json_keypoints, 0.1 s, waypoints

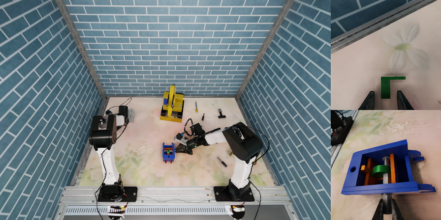R 237 -20 32, -17 83 -52, 96 2 -29, 13. L 454 429 14, 37 61 -70, 85 -52 0, 32. Camera -130 62 874, 64 -1 -77, 0 -100 1
{"right": {"points": [258.0, -119.7, 95.1, 221.7, -19.9, 37.0, 252.8, -19.3, 27.6]}, "left": {"points": [409.5, 356.0, 98.1, 475.8, 415.3, 13.4, 431.3, 442.5, 13.7]}}

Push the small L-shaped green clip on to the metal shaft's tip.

{"right": {"points": [257.6, -121.1, 92.5, 227.4, -22.3, 30.6, 246.9, -22.4, 24.3]}, "left": {"points": [409.5, 356.3, 99.5, 475.4, 415.9, 15.0, 431.6, 442.5, 15.0]}}
